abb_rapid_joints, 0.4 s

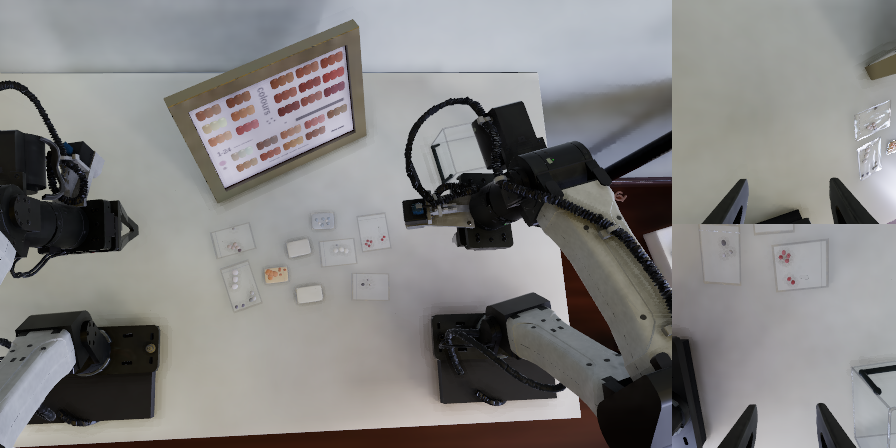R joints 15 67 47 -68 -10 -77, 162 -238 109, -2 17 -99, 100 3 -1, 41. L joints 3 61 36 -59 18 1, 169 265 84, 12 -31 -94, -1 -95 31, 57. Camera 2 1 867, 21 -8 -97, -4 -100 7
T_ROB_R: MoveAbsJ [14.6,67.2,47.2,-68.5,-9.7,-77.0], vmax, fine, tool0;
T_ROB_R: g_MoveTo 40.7;
T_ROB_L: MoveAbsJ [2.9,61.0,36.3,-58.9,18.5,1.3], vmax, fine, tool0;
T_ROB_L: g_MoveTo 57.3;

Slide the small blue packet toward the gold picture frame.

Stop;
